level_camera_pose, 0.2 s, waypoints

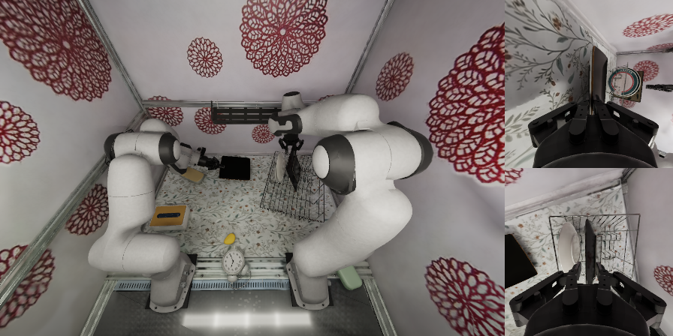R 220 648 661, 16 98 -8, 93 -18 -32, 32. L -210 840 713, 89 46 1, 46 -89 1, 5. Camera 896, 0 77 64, 100 0 0
R555662415516598492593482468032 L447710428589546501546411501005

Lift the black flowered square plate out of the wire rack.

R556668414516598493593482468032 L448714429589545501545411501000
